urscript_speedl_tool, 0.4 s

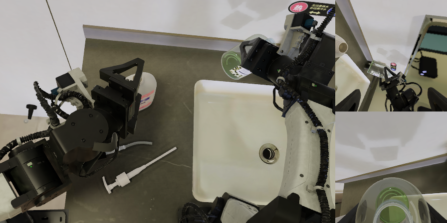R 273 664 371, -22 64 73, 89 43 -12, 70. L 7 579 248, 50 24 83, 1 -96 27, 93. Camera 851, 10 94 32, 99 -11 0

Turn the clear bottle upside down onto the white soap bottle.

speedl(in_tool([-0.034, -0.089, -0.071, 0.40, -0.13, 0.57]), a=5) # right
rq_move(177) # right
speedl(in_tool([0.000, 0.000, 0.000, 0.00, 0.00, 0.00]), a=5) # left
rq_move(1) # left
